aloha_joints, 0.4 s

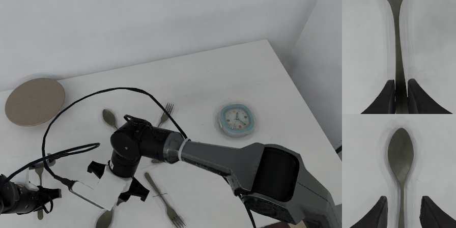R joints 52 125 -103 24 64 -100, 239 126 78, -16 34 -93, 63 76 17, 27. L joints 4 87 -42 -8 36 12, 280 308 52, 23 -2 -97, -5 -100 1, 10. Camera 13 44 770, 51 -13 -85, -25 -97 0
[0.069, 1.517, -0.725, -0.142, 0.624, 0.206, 0.11, 0.904, 2.188, -1.804, 0.413, 1.126, -1.751, 0.30]

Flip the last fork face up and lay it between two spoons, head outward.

[0.071, 1.496, -0.742, -0.134, 0.645, 0.193, 0.00, 0.904, 2.188, -1.804, 0.413, 1.126, -1.751, 0.30]
